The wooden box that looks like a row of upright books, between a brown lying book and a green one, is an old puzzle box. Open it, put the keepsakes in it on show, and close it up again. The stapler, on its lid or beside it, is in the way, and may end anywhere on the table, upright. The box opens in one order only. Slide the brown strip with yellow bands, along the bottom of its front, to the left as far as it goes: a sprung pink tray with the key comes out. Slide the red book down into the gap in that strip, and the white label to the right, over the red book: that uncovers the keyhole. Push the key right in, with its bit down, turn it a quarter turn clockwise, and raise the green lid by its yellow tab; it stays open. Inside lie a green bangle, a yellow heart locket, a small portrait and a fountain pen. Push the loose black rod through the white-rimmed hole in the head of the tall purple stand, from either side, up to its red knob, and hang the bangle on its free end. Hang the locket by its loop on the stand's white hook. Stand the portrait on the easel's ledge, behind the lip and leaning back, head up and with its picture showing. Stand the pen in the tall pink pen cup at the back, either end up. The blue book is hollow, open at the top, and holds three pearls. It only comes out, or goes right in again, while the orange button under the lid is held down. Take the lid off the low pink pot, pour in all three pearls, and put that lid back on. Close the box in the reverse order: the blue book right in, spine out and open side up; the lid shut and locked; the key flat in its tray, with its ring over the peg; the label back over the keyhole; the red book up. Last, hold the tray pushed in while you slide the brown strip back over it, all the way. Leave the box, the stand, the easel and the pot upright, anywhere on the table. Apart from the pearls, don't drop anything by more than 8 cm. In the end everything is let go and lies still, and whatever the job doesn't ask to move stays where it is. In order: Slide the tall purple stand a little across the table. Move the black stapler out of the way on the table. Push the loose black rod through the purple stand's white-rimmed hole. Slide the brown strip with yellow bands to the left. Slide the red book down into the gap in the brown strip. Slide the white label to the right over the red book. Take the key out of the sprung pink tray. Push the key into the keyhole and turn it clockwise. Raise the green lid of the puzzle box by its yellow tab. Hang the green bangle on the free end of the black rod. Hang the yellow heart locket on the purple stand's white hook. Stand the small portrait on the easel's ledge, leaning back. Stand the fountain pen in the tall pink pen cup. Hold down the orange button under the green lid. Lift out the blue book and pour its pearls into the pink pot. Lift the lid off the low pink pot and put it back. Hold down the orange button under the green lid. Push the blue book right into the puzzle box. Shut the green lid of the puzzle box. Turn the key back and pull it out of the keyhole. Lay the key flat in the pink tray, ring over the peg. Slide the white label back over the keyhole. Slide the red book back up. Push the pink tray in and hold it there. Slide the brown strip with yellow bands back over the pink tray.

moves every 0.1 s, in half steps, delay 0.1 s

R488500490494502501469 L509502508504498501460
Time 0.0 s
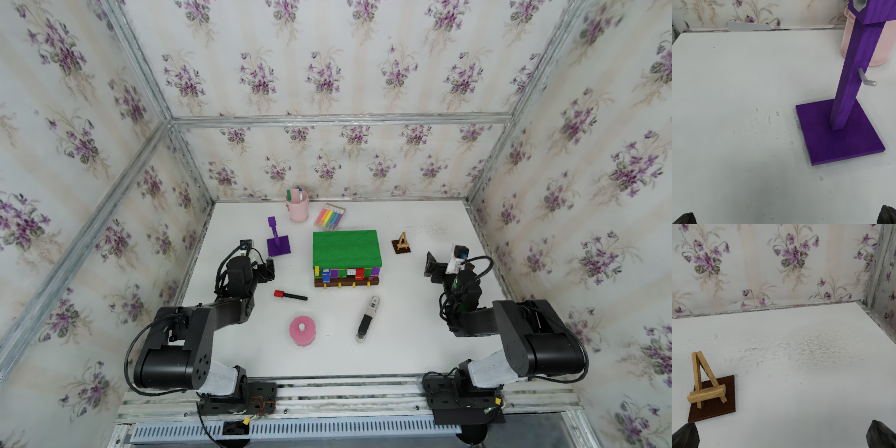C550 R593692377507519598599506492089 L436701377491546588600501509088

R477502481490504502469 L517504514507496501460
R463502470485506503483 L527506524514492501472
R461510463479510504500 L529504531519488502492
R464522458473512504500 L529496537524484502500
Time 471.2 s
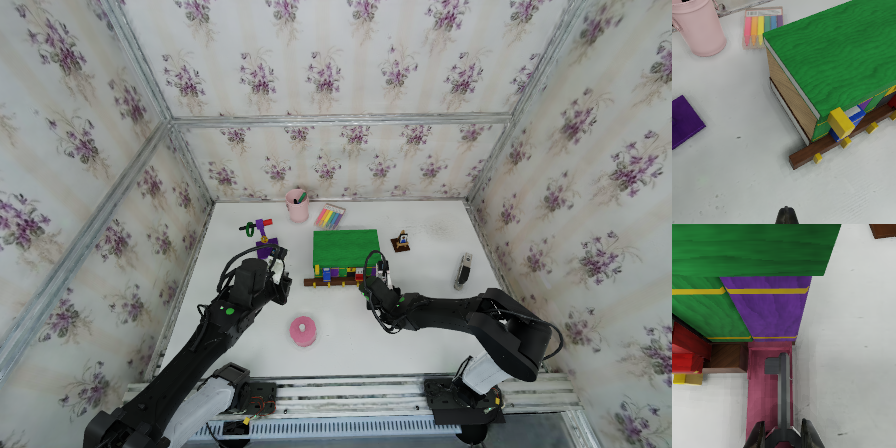C550 R540713356499572569600501502023 L469680351533559573591500459000

R492494504
R492494504
R492494504
R490494502
R492494504
R492494504
R492496504
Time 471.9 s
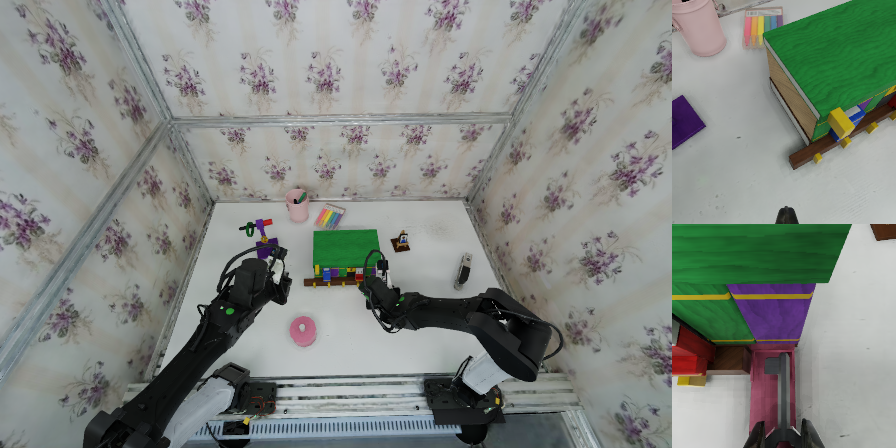C550 R539713357498572569600501502023 L469680351533559573591500459000

R493496502
R493496502
R493496502
R493496502
R493496502
R493496502
R496496502
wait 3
R499500502
R499502502
R496504502498500499490
R496508502
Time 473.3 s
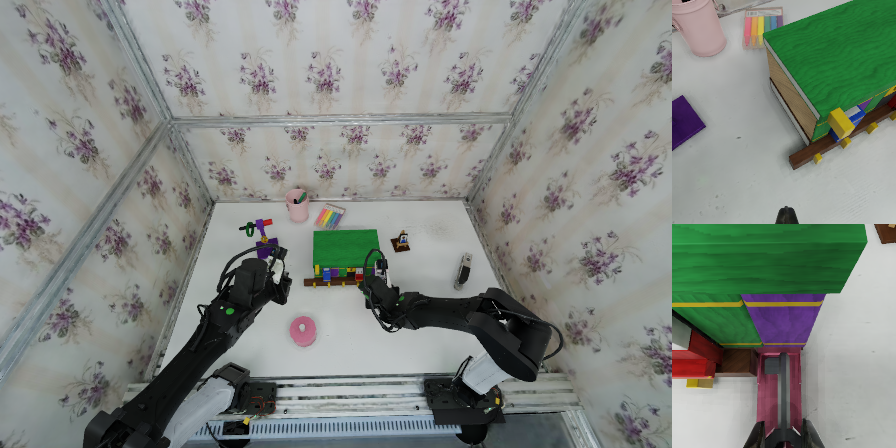C550 R538713357497572569600502503023 L469680351533559573591500459000

R497510500
R500510497
R500508497
R500506497
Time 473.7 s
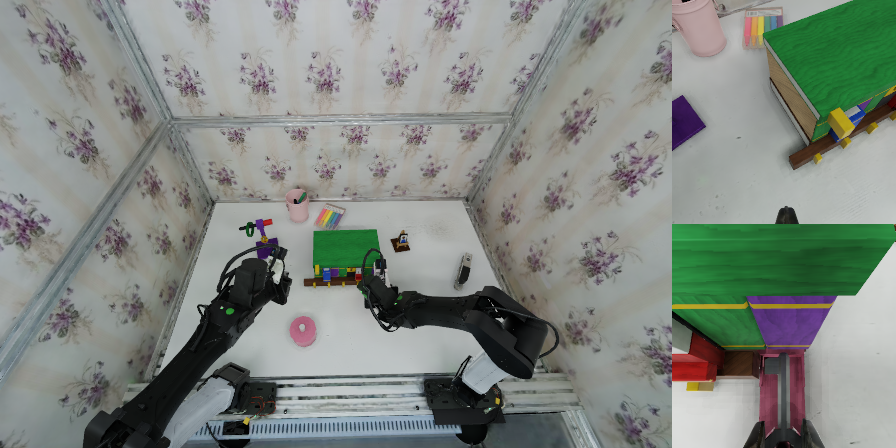C550 R538714358497572569600501503023 L469680351533559573591500459000

R500504497
R501504498
R501504498
R501504498
R500504497
R500504497
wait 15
R500500497
hold
hold
hold
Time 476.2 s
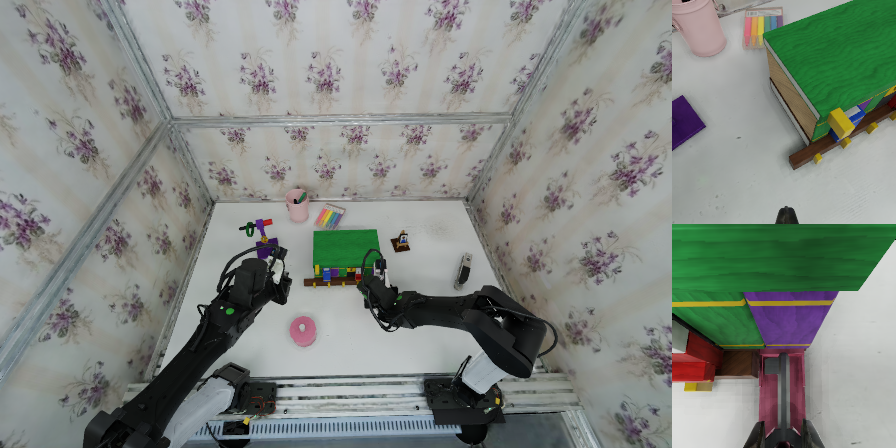C550 R538714357497573569600501502023 L469680351533559573591500459000

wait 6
R501502498500500497490
hold
R500506500
R502510501498502496490
R500512503
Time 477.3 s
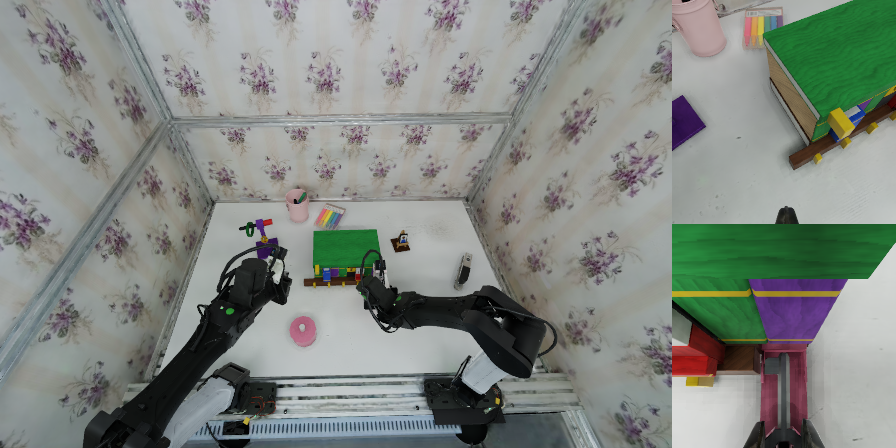C550 R538715357498573568600500503023 L469680351533559573591500459000

R500512503498500496490
R500508503
R500506503
R500504503
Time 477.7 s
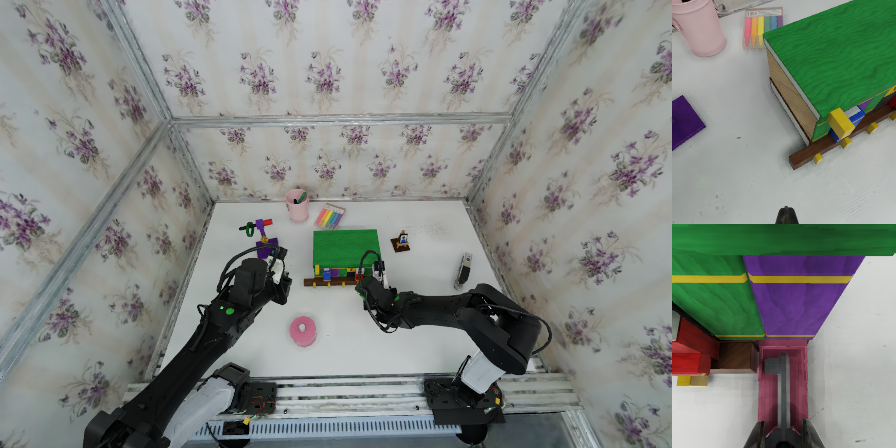C550 R538716357499574568600499502023 L469680351533559573591500459000

hold
hold
hold
hold
hold
